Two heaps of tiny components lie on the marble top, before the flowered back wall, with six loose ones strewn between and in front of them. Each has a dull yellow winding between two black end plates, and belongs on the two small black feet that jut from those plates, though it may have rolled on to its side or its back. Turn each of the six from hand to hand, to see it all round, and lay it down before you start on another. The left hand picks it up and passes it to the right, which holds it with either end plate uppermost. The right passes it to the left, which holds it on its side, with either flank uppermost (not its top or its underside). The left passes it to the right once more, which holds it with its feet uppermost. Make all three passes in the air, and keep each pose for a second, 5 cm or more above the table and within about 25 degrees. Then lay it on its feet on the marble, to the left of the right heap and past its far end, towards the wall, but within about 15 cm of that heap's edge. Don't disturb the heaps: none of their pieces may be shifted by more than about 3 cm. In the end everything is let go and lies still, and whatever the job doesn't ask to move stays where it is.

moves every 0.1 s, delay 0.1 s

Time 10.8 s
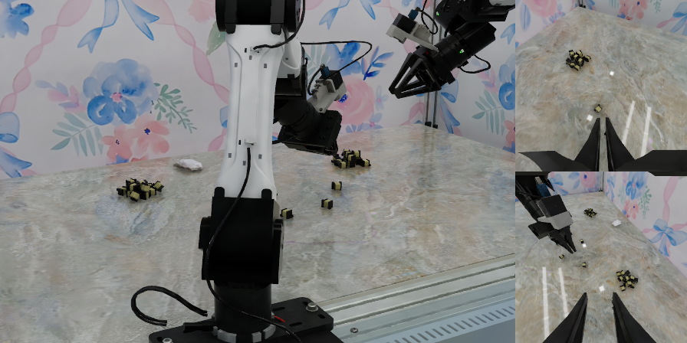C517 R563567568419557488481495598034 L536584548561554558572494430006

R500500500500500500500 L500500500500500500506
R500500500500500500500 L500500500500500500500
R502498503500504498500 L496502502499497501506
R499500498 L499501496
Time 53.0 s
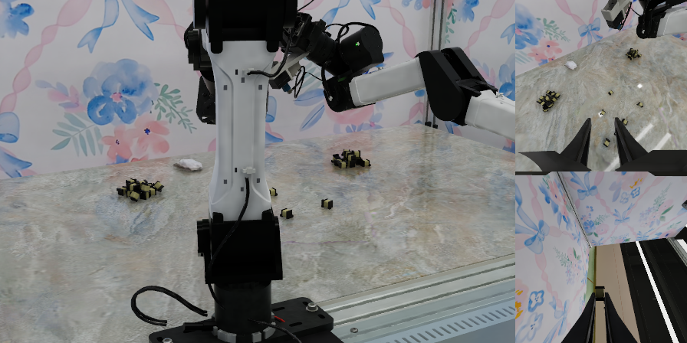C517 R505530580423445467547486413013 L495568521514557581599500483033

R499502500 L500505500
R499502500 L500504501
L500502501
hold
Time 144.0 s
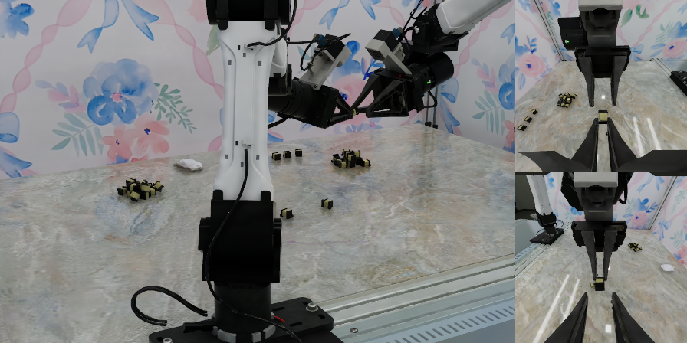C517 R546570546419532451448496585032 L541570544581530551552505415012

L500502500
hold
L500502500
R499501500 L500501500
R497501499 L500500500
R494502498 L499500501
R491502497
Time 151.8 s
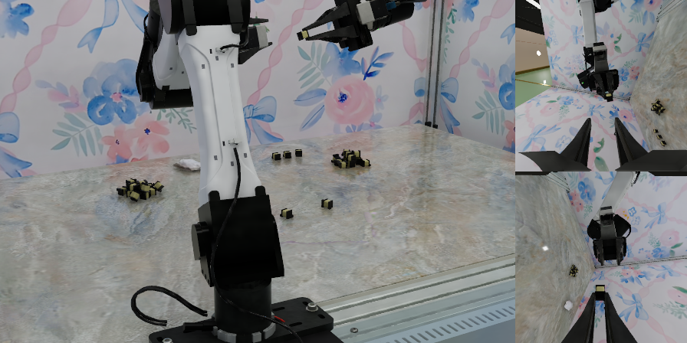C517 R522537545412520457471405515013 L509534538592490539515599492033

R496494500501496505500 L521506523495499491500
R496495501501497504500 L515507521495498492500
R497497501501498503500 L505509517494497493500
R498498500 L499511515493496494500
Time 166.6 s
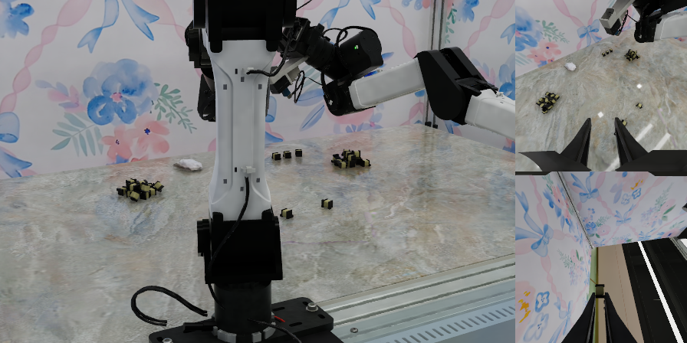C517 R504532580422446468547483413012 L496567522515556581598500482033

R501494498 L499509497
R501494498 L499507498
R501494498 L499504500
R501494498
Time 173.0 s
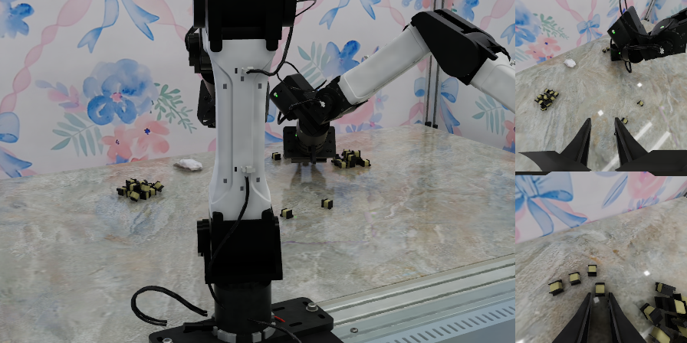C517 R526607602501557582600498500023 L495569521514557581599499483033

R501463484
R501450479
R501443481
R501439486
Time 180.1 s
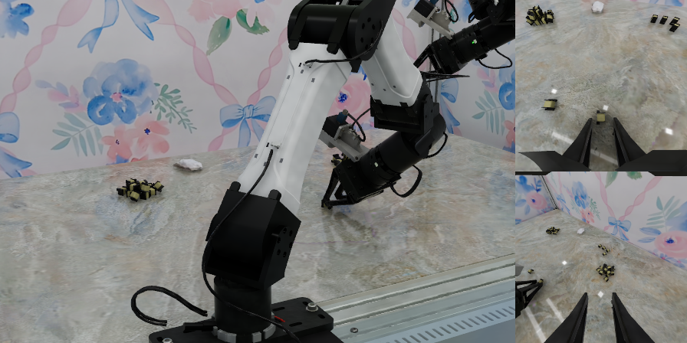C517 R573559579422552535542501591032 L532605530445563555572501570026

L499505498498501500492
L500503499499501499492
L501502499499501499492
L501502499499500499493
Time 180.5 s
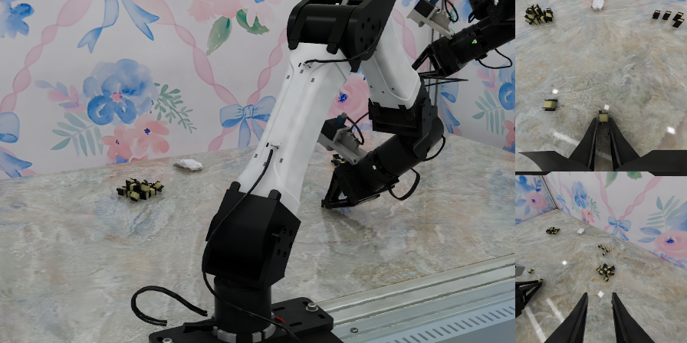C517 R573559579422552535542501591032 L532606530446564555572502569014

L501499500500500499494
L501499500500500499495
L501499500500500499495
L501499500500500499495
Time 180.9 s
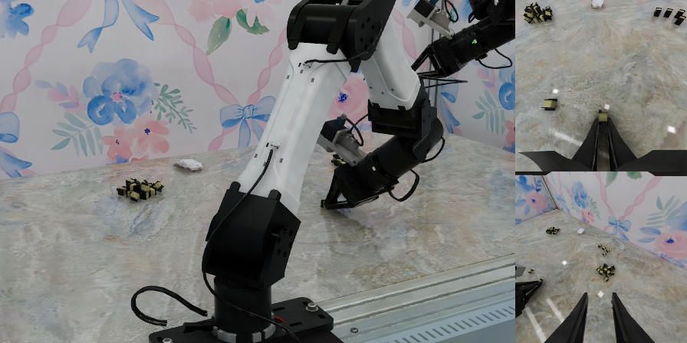C517 R573559579422552535542501591032 L532606529446564555572502569012

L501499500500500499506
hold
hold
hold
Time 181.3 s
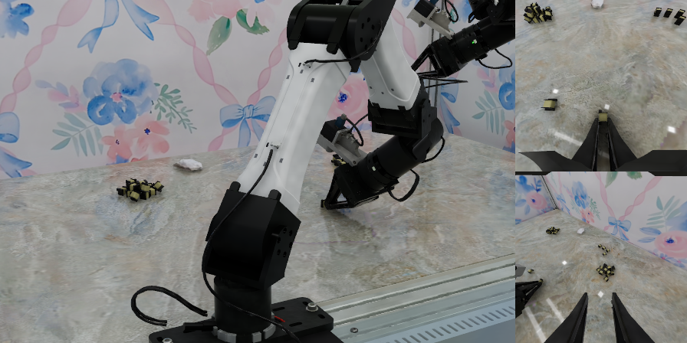C517 R573559579422552535542501591032 L532606529446564555572502569012

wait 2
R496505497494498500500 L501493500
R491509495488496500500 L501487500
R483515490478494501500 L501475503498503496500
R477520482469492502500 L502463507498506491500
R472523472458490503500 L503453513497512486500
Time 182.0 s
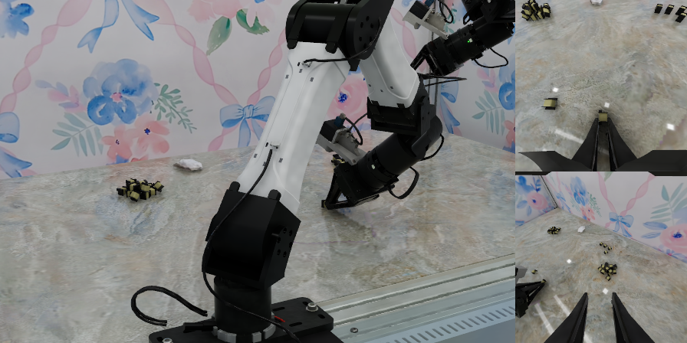C517 R570562581422557527541513590032 L532604529449568553574503567012

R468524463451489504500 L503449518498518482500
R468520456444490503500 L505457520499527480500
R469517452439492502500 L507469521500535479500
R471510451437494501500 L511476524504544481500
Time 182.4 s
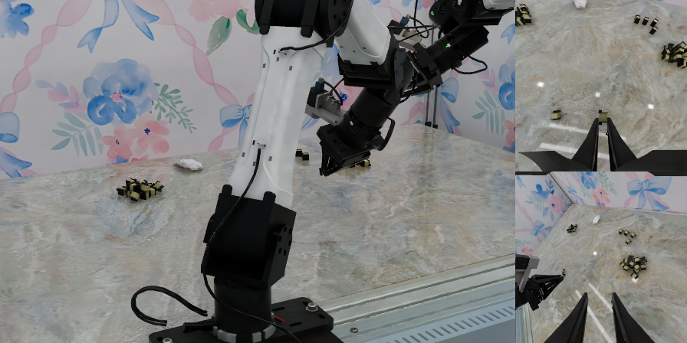C517 R560569575420560493534554577032 L530591534475578557583487554012

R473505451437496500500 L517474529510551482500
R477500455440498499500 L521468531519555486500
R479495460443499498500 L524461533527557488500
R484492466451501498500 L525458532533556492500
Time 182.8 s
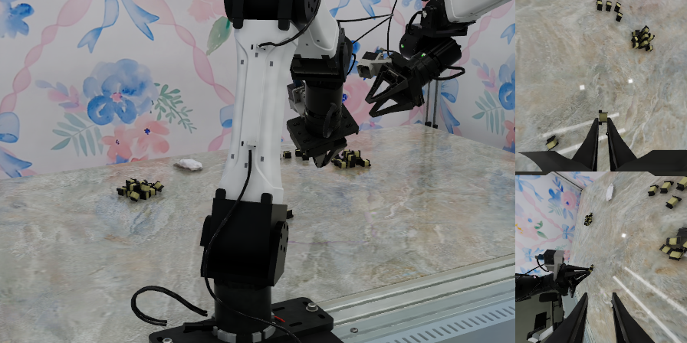C517 R553573568422551465533582546032 L529590539511578561594471520012

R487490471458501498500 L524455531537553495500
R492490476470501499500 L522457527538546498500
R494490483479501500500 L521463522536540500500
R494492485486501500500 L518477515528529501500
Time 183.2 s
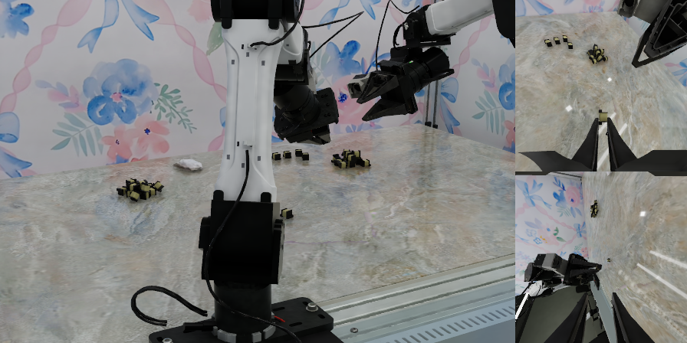C517 R549572563422539451536592516032 L532579547549556567587467463012

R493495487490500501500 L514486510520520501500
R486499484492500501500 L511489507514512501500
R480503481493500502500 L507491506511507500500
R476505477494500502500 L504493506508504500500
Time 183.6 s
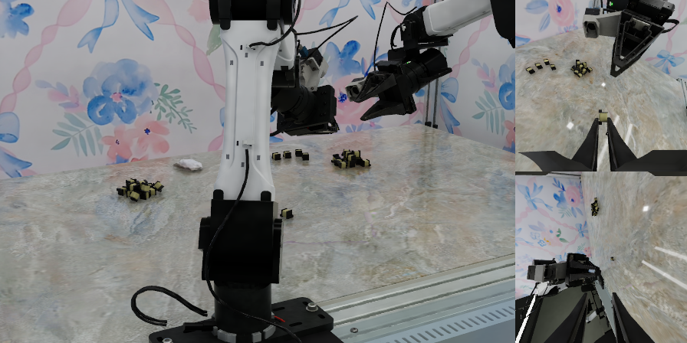C517 R547574561423538449538592511032 L535577548560548564580472447012

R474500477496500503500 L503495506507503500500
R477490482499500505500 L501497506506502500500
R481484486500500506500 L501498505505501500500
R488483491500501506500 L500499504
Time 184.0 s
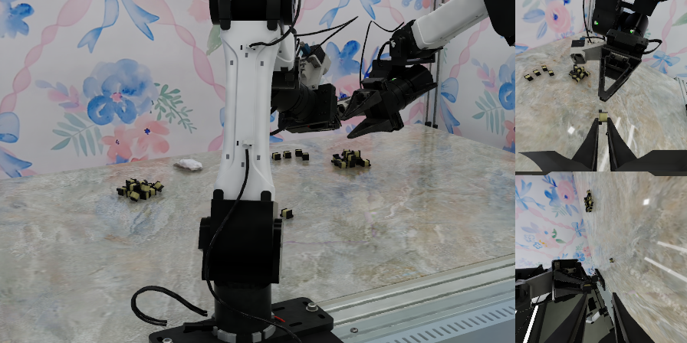C517 R540579556424538448540591509032 L535576549561545565579474444012

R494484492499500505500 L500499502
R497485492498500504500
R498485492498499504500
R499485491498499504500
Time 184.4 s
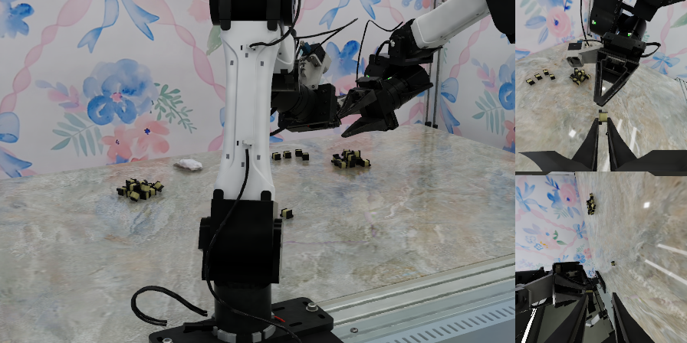C517 R539578556423538449540591508032 L536575550561543566578475443012

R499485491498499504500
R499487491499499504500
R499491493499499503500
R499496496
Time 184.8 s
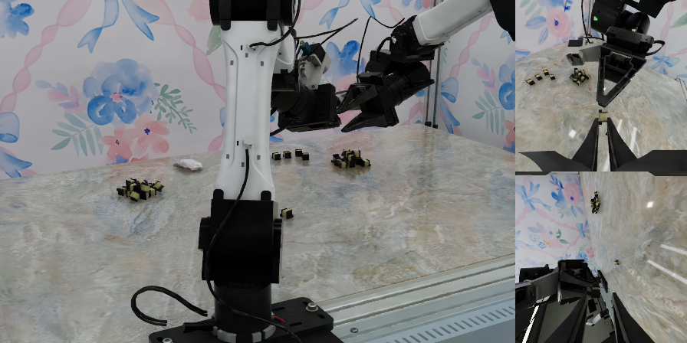C517 R538575554422535449536593508032 L536576550561543566578475443012

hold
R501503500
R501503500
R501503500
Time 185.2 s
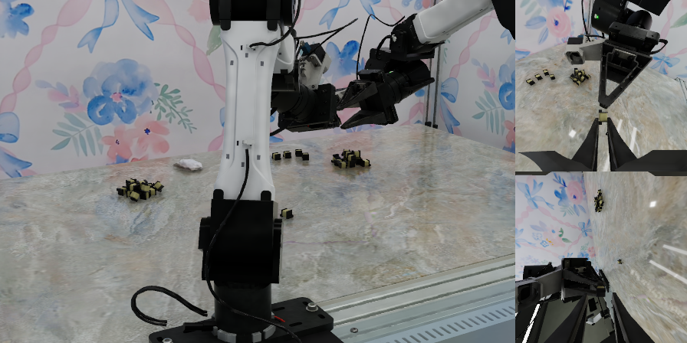C517 R538574554422534448535593507032 L536576550561544566578475443012

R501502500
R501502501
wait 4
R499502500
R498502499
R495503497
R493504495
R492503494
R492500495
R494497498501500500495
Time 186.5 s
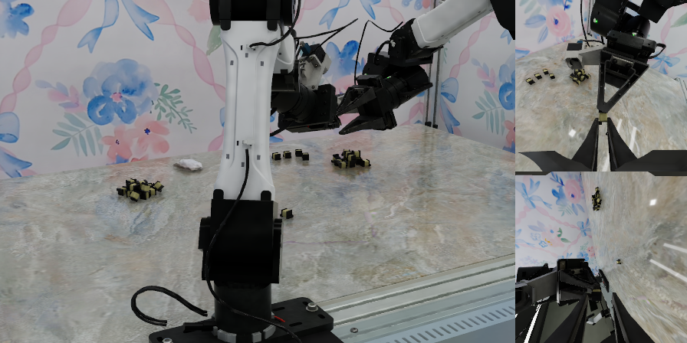C517 R537576552422534447536593506032 L536576550561544566578475443012

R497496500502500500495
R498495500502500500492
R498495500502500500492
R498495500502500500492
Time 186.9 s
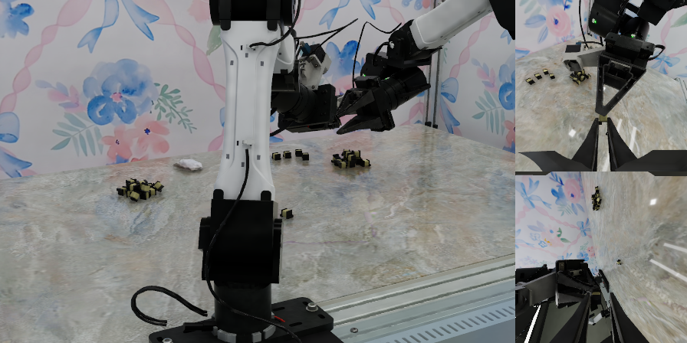C517 R536577552422534447536593506024 L536576550561544566578475443012

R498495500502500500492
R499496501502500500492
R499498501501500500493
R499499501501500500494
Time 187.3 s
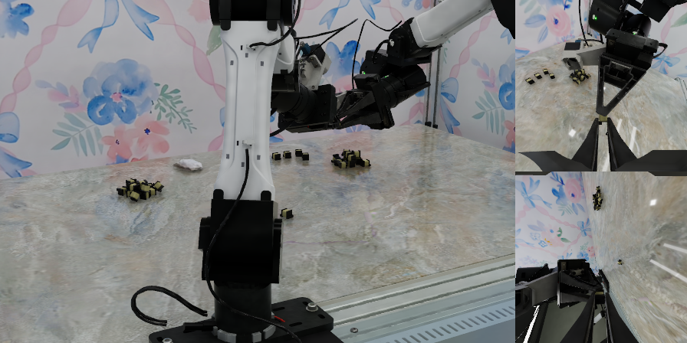C517 R536576552422534447536593507013 L535576550561544566578475443012

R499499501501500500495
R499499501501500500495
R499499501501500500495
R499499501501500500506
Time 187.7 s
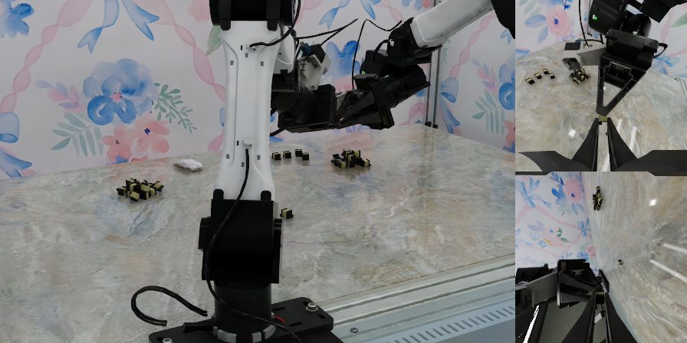C517 R536576552422534447536593507012 L535576550561544566578475443012

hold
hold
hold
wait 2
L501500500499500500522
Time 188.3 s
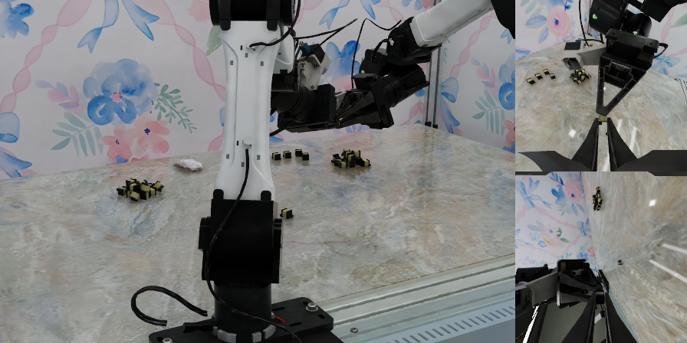C517 R536576552422535448536593507012 L535576550561544566579475443012

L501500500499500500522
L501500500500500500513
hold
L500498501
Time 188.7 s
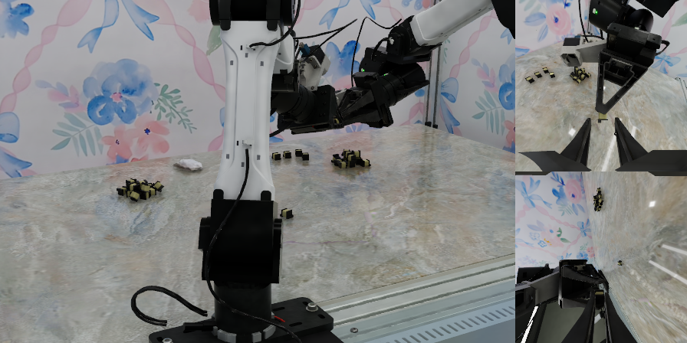C517 R536575552422535448536593508012 L535576550561545565579475444033

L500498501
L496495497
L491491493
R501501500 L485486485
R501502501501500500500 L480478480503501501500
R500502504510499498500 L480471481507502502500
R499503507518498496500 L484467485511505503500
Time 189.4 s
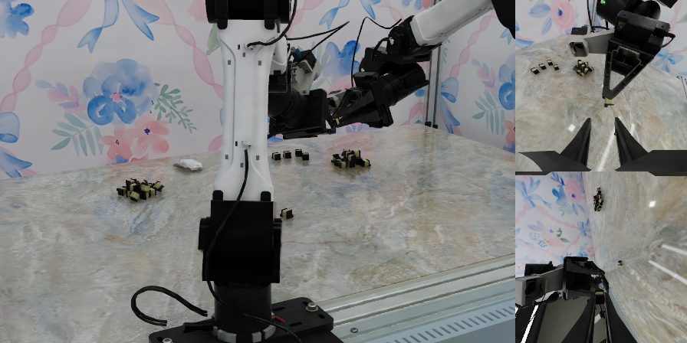C517 R536576552422536448537593509012 L529576546559546566580474446033

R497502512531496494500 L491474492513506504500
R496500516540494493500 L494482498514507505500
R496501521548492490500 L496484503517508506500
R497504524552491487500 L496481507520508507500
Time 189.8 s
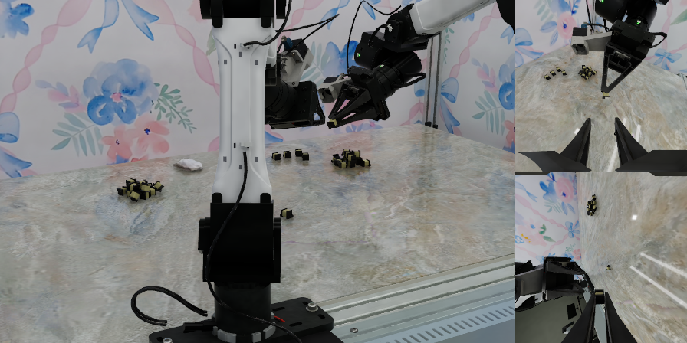C517 R534575555428556459541582540012 L526573545560543568579483441033

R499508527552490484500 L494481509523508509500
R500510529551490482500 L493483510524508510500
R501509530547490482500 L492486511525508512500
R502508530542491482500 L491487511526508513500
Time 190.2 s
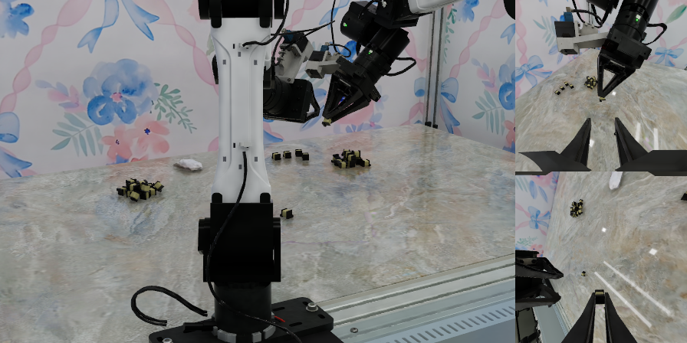C517 R532577560441579484543547577012 L523569548560534572577501436033

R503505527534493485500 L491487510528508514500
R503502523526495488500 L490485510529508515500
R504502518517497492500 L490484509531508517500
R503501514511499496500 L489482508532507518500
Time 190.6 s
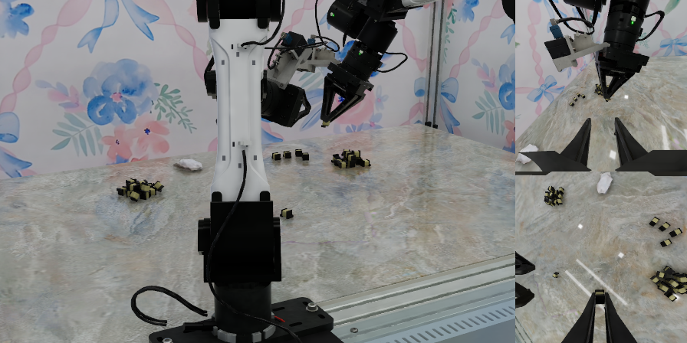C517 R533578564452588503541520589012 L520567552560525576571526435033

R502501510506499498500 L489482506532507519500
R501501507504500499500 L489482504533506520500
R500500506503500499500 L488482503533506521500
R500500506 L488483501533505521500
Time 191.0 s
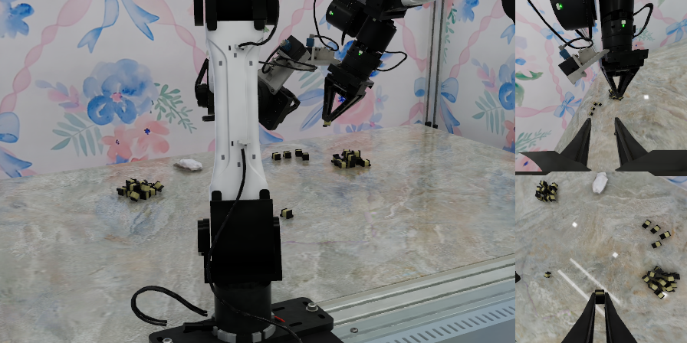C517 R533578566454589505541516590012 L515564554560514579561555443033

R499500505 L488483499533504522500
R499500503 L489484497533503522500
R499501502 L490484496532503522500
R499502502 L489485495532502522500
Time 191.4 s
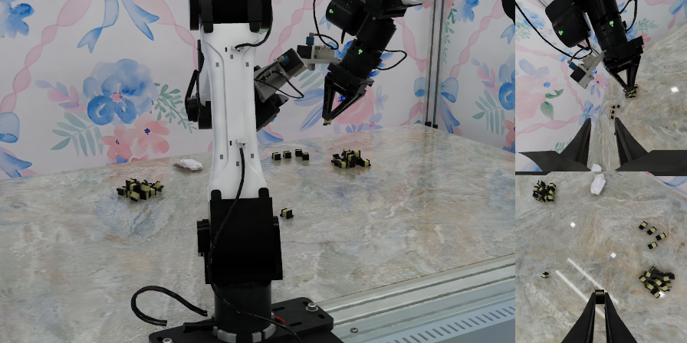C517 R533577566455589507541514590012 L511562555560505580549577459033

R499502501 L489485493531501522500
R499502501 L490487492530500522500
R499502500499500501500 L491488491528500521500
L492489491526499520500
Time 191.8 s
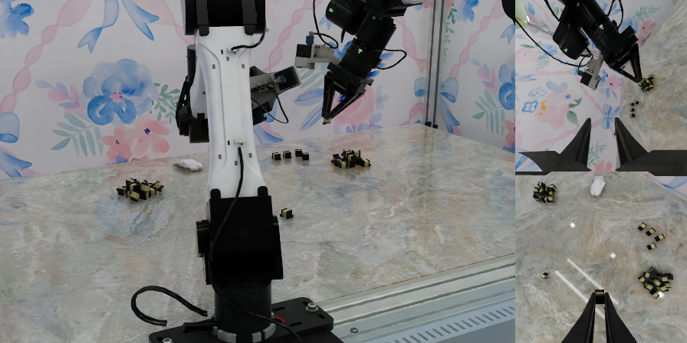C517 R533577567454589508541514590012 L507559554560494579530594485033

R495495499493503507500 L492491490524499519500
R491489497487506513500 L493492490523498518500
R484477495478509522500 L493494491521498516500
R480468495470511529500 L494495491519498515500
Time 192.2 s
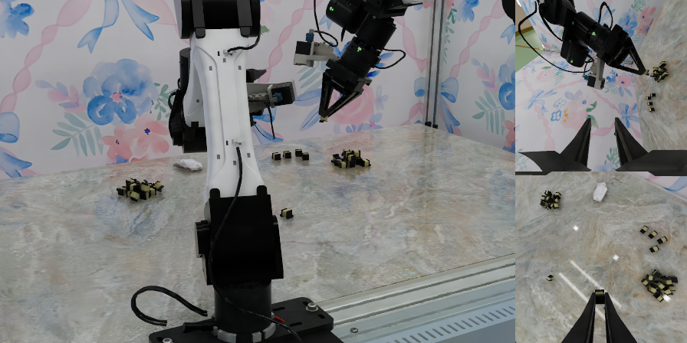C517 R531575567447585503543523587012 L505557552561487578514599506033

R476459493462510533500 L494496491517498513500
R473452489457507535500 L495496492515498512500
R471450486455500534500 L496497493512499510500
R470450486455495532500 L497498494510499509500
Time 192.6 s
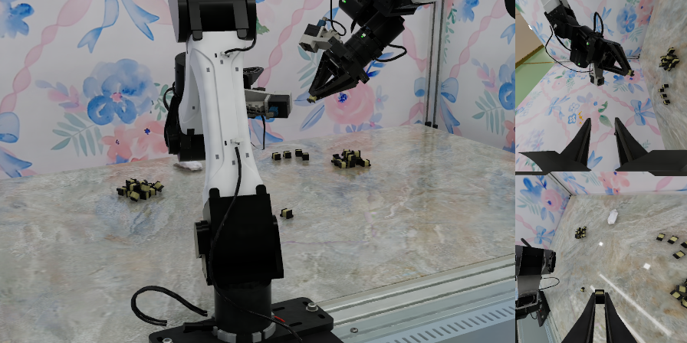C517 R525563567423562486538563567012 L503555550562482577502598521033

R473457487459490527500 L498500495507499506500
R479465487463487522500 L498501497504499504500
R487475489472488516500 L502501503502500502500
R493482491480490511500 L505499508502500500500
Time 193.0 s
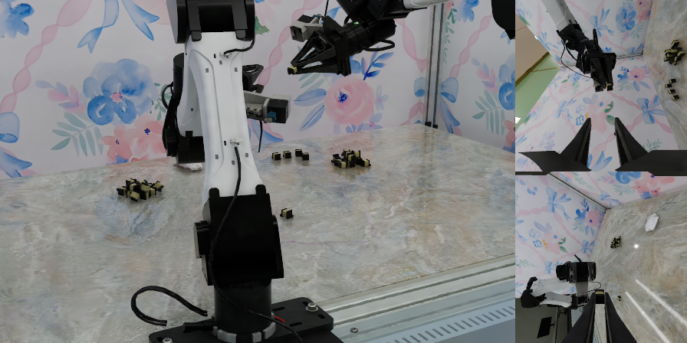C517 R516552566413534465516588544012 L503555550562480576498596527033

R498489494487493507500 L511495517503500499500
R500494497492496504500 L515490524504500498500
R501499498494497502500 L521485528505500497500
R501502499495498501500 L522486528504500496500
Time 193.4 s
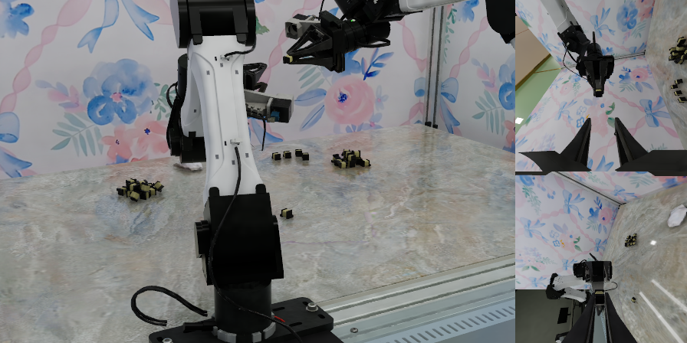C517 R515548564413527459510592538012 L507553555563477574499595531033

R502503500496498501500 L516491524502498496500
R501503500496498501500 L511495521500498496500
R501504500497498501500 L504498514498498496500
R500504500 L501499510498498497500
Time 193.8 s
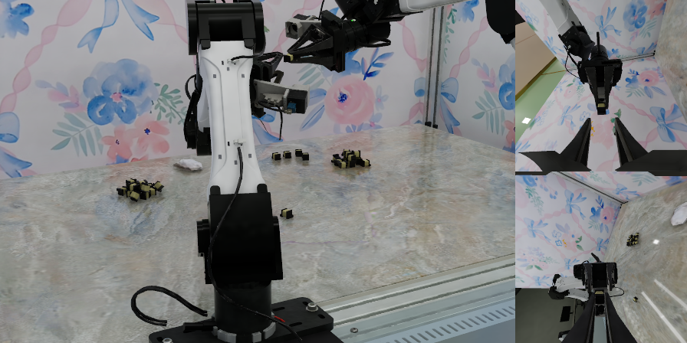C517 R516548564413525457509593536012 L512550560563473572500594535033

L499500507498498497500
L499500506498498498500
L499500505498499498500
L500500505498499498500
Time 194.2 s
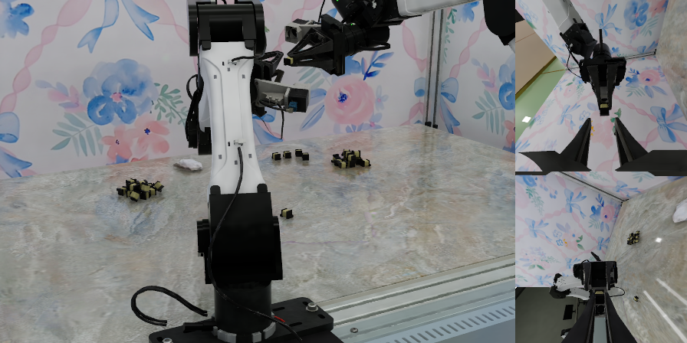C517 R516549564413524456508594534012 L512550561562473573501594535033

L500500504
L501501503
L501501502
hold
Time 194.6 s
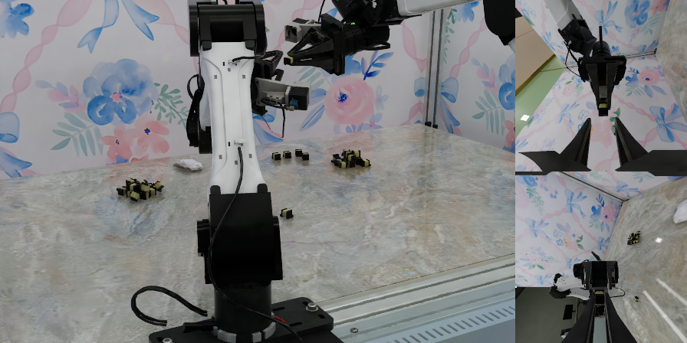C517 R516549564413524456508594535012 L512550562561473574502594534033

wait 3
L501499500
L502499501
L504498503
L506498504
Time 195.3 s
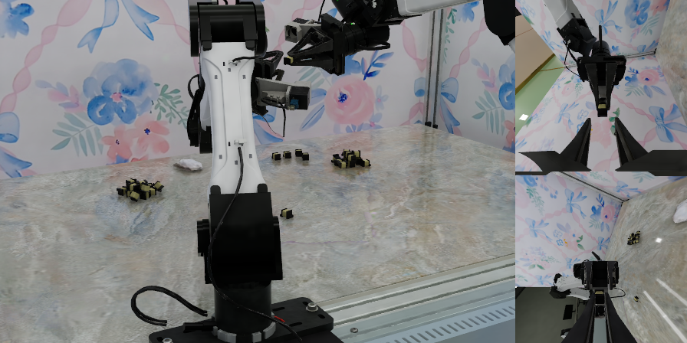C517 R516549564413524456508594535012 L512550562561473574502594533033

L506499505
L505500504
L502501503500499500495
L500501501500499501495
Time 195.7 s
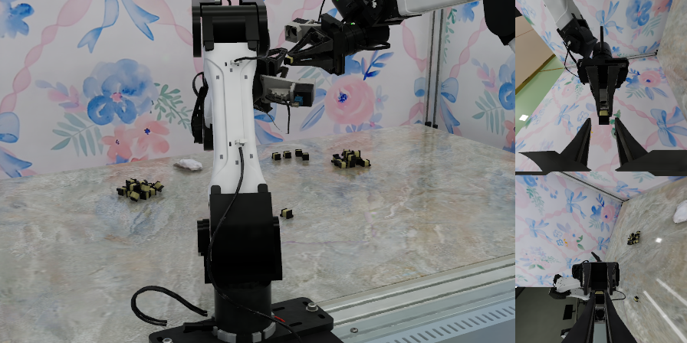C517 R516549564413524456508594535012 L514549564562472574503594533031

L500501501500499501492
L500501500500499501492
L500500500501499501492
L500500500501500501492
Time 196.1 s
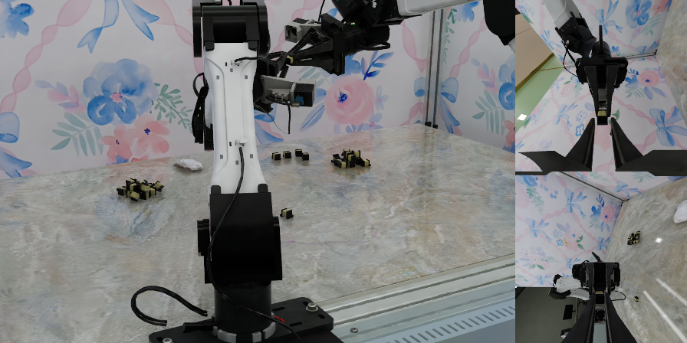C517 R516549564413524456508594535012 L514550564561473574503595533020

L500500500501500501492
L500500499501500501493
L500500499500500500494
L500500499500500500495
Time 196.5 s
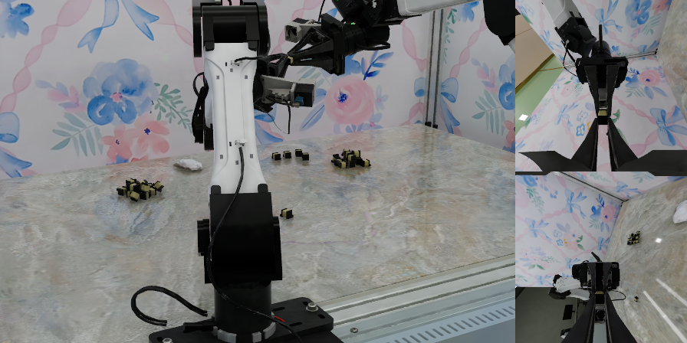C517 R516549564413524456508593535012 L514549564561473574502594533012

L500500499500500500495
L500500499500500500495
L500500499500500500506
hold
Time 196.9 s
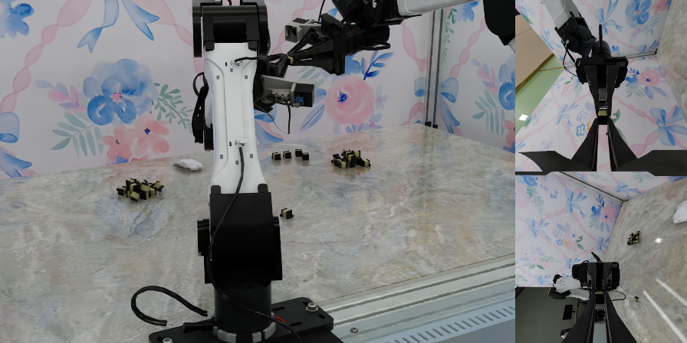C517 R516549564413524456508593535012 L514549564561473574502594533012

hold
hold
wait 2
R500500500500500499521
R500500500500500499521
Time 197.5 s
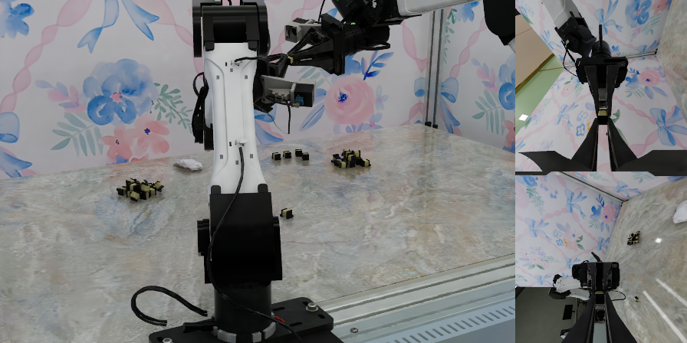C517 R516549564413524456508593535019 L514549564561473574502594533012

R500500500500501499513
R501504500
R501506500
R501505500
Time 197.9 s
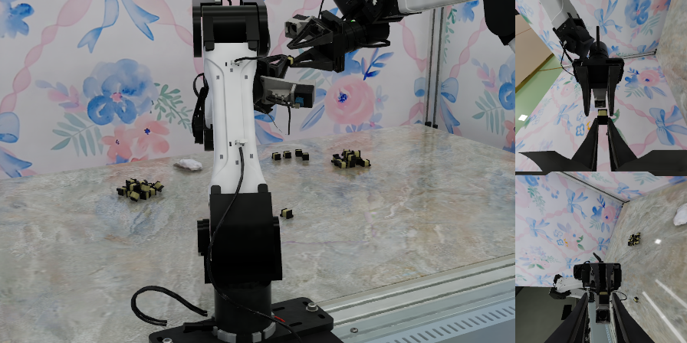C517 R516548564413524457508593536032 L514550564561473574502594533012

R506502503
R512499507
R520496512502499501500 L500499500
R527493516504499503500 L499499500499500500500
